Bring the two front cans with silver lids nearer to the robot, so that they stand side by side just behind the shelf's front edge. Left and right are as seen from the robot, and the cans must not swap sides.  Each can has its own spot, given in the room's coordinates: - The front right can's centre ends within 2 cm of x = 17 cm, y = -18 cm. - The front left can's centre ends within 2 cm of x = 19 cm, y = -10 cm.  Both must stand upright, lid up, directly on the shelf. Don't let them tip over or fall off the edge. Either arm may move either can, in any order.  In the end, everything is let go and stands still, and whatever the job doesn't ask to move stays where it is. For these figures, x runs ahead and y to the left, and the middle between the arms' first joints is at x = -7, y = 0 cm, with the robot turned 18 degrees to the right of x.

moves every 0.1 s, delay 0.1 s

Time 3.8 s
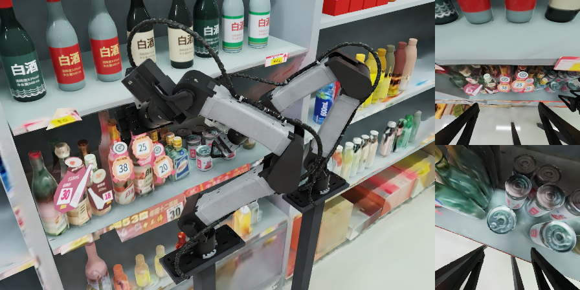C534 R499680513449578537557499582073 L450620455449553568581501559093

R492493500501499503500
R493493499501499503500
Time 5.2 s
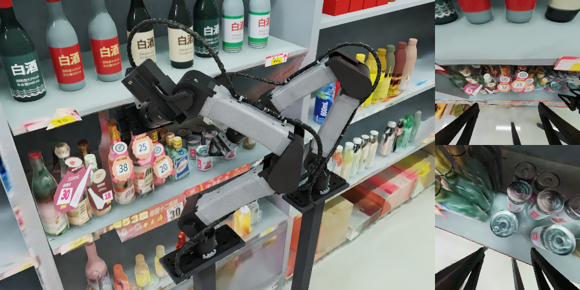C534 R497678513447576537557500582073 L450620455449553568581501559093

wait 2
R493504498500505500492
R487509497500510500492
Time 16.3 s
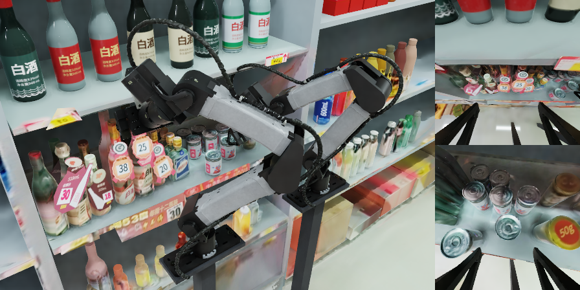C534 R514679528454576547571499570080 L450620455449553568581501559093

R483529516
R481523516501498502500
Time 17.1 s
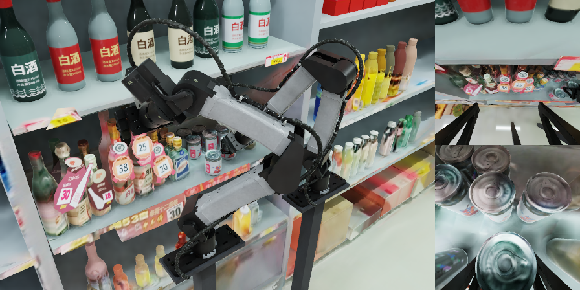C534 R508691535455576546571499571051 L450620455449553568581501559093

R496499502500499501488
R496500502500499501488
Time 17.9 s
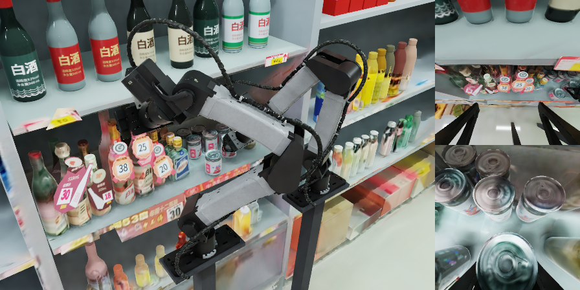C534 R507684532451573547569500572051 L450620455449553568581501559093

R501493483502500504490
R505506489
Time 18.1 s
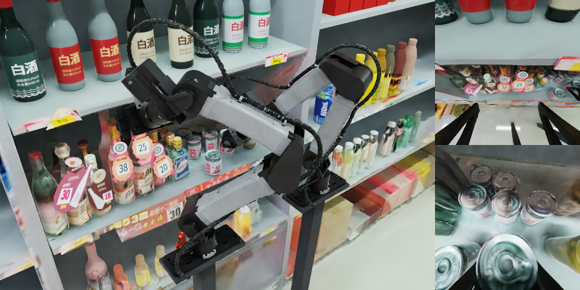C534 R507684529449572547569501573051 L450620455449553568581501559093

R505507492
R502503494501502502490
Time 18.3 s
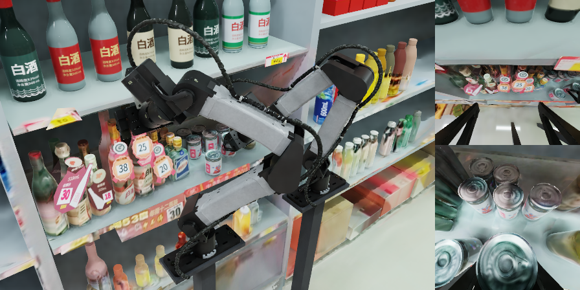C534 R508685528450573547569500573051 L450620455449553568581501559093

R500500494502502503490
R498497496502502504490
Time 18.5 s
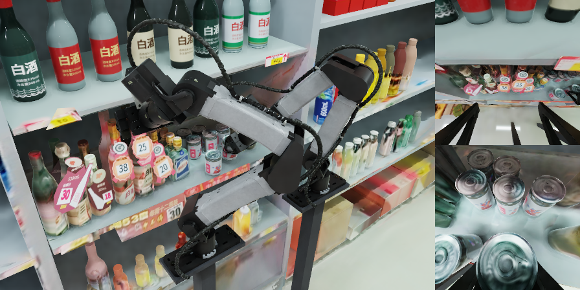C534 R510688526452574546569500572051 L450620455449553568581501559093

R495493500503502505490
R494491503503502505490
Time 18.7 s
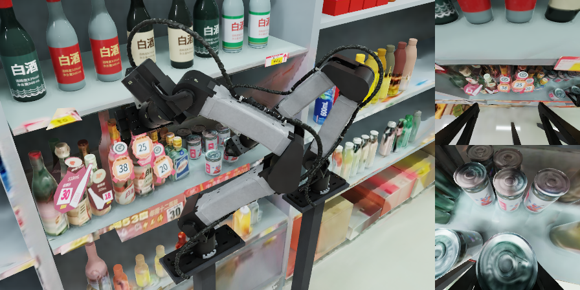C534 R510688526451574547569500572051 L450620455449553568581501559093

R495491503503501505490
R495492502502501504490
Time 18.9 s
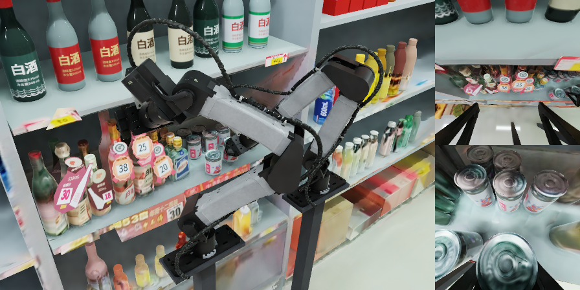C534 R510687526451573547570500572051 L450620455449553568581501559093

R495492502502501504490
R495492502502501504490
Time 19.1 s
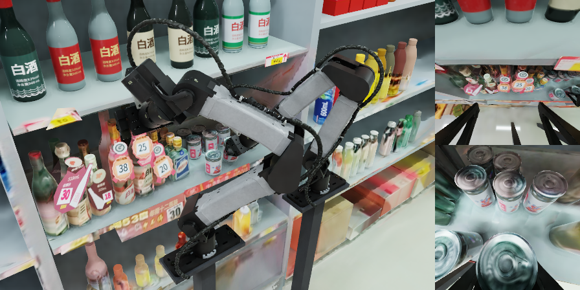C534 R510687526451573548570500572051 L450620455449553568581501559093

R495492502502501504490
R495493502502501504490
R495493502502501504490
R495492502502501504490
R495493502502501504490
R495493502502501503490
R495493502502501503490
R495493502502501503490
R495493502502500503490
R495493502502500503490
R495493502502500503490
R495493502502500503490
R495493502502500504490
R495493502502500503490
R496493501502500503490
R496494501502500503490
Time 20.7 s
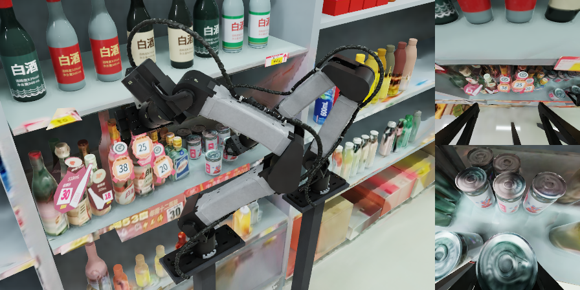C534 R509687526451573548570500572051 L450620455449553568581501559093

R496494501502500503490
R496494501502500503490
R497495501
R501502498500500500490
R505509494498501498490
R507513493498501497490
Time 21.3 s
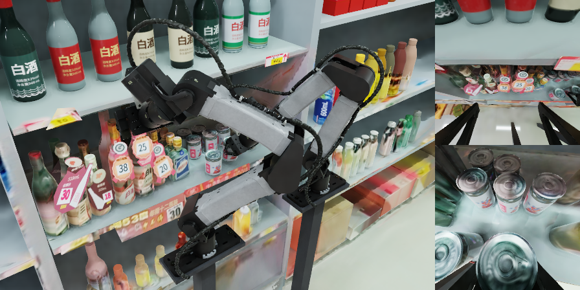C534 R510688525451573547570500572051 L450620455449553568581501559093

R508516493497501496490
R506515496498501496490
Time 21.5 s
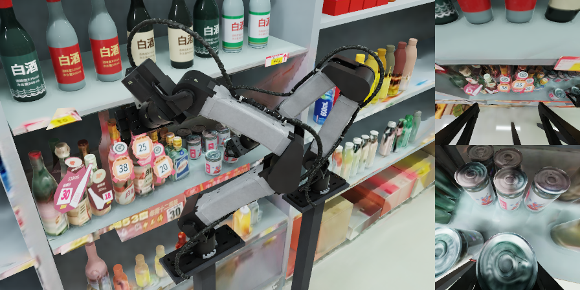C534 R511689524452574547570500572051 L450620455449553568581501559093

R503512498
R501507499500500499520
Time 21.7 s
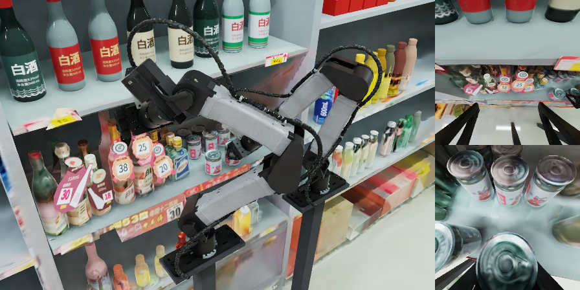C534 R511691524454576546570500571051 L450620455449553568581501559093

R500504499500500500520
R501504499500500500514
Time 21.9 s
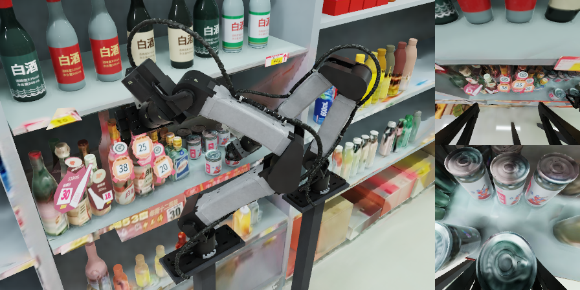C534 R511691524453575546570500571069 L450620455449553568581501559093

R503505498
R504506498
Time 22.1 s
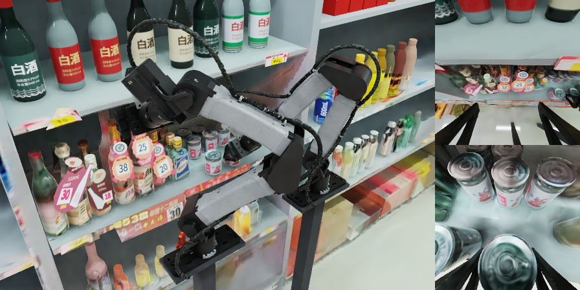C534 R511691524452574547570500571070 L450620455449553568581501559093

R504506498
R511496490
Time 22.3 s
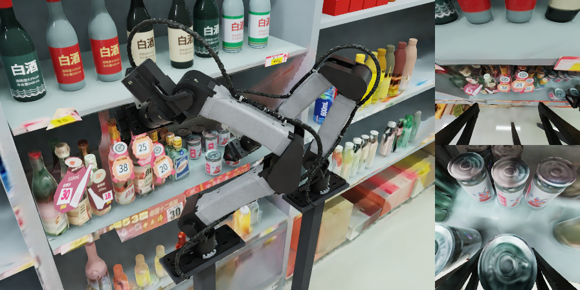C534 R511690524452574547570500571070 L450620455449553568581501559093

R519485483
R530474472499500497500
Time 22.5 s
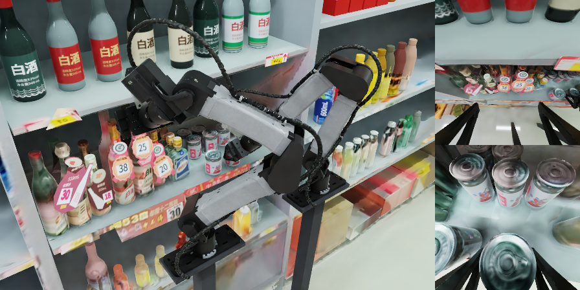C534 R512685522449571547569502572070 L450620455449553568581501559093

R541472465498501495500
R547483463496502491516
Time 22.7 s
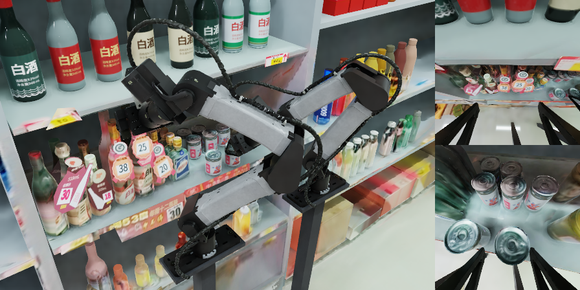C534 R514679518445569548568503573070 L450620455449553568581501559093

R549491466495503489516
R538501480495504488508
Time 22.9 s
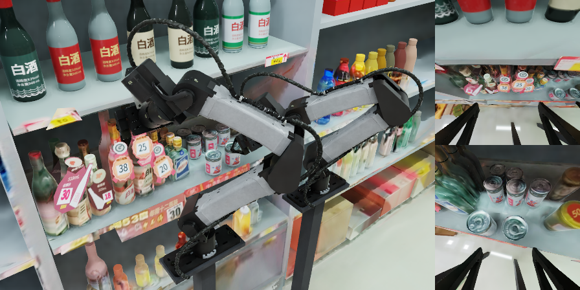C534 R519674512444568546567505574085 L450620455449553568581501559093

R528507491496505488500
R519511499498505489500
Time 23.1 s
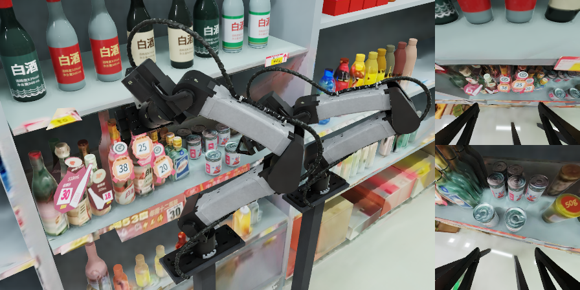C534 R523674509447571546568503573085 L450620455449553568581501559093

R512506500499503493500
R507502500500502496500
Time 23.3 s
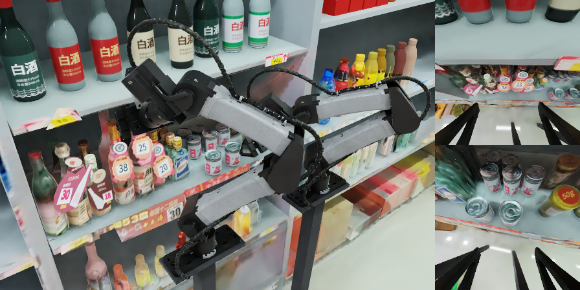C534 R525676509451574546569501572085 L450620455449553568581501559093

R505500500500501497500
R504499500
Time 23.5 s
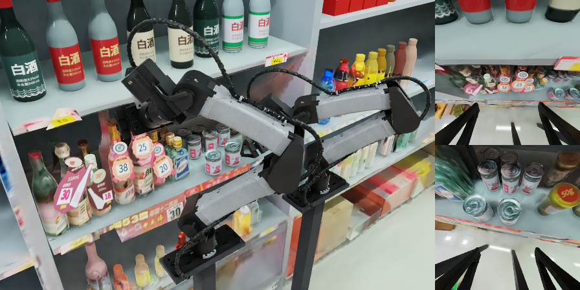C534 R525676509451574546570501572085 L450620455449553568581501559093

R504499500
R503499500
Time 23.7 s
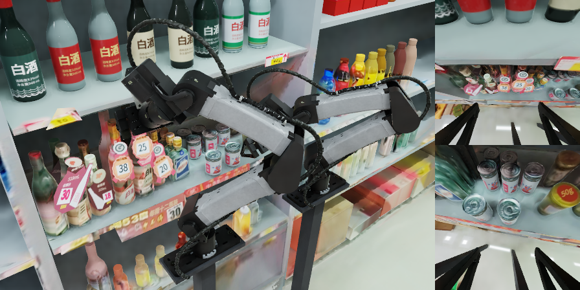C534 R525676509451574546570501572085 L450620455449553568581501559093

R503499500
R503498500
R503498500
R503498500
R503498500
R502498500
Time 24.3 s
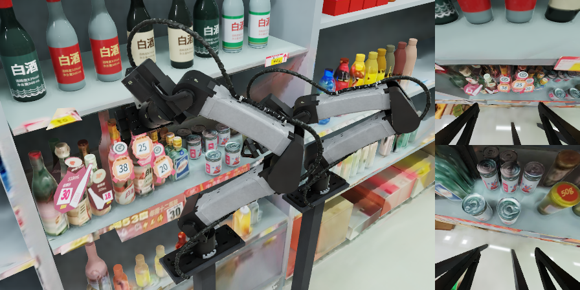C534 R525676509452575546570500572085 L450620455449553568581501559093

R502498500
hold
